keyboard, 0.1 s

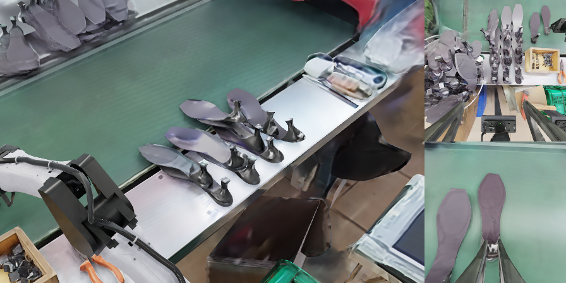R -493 824 706, -48 73 49, 70 -1 71, 15. L -507 539 158, -33 87 36, 71 -2 70, 92. Camera 878, 1 69 72, 100 -1 0

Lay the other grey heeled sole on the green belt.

R> x15
